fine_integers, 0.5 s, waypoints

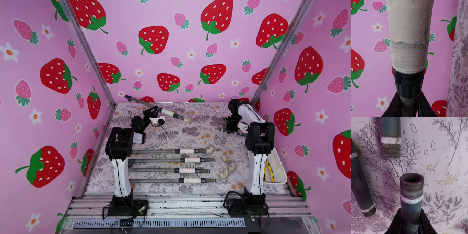R 440 -307 48, 1 3 -100, -96 27 0, 21. L 543 180 175, 83 -54 13, 2 -20 -98, 22. Camera -133 45 894, 64 1 -77, -1 -100 -2
44008,-30651,4805,-18849,24863,256,2076,54338,17999,17461,-9478,14701,-18129,2163

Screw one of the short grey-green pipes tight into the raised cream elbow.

43668,-29301,10025,-21231,17065,-148,0,54337,17990,17456,-9478,14703,-18129,0
